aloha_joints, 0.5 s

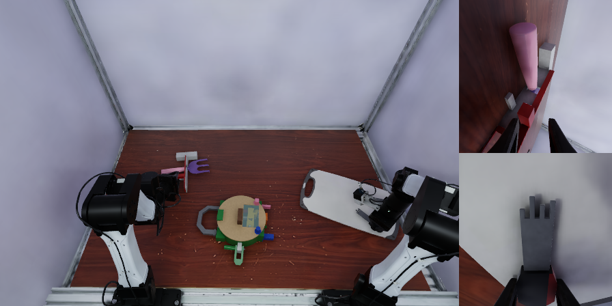R joints -31 100 56 -46 0 -71, 248 -448 21, 0 -1 -100, 65 -76 0, 35. L joints 4 108 30 53 18 -92, 425 277 52, 88 -26 -41, 43 5 90, 33. Camera -155 47 862, 66 2 -75, 1 -100 -2
[0.063, 1.885, 0.516, 0.931, 0.309, -1.604, 0.35, -0.538, 1.738, 0.977, -0.806, 0.001, -1.237, 0.37]

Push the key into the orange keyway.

[0.094, 1.827, 0.453, 0.903, 0.349, -1.578, 0.34, -0.538, 1.738, 0.977, -0.806, 0.001, -1.237, 0.00]
